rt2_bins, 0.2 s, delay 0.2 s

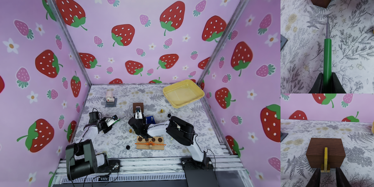R 353 71 90, 96 0 -28, 1 -100 3, 26. L 278 283 61, 50 -41 -77, -82 -50 -27, 13. Camera -128 76 911, 64 -2 -77, -3 -100 0

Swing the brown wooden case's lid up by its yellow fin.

0 128 129 129 129 129 129 180 128 128 128 128 128 128 255
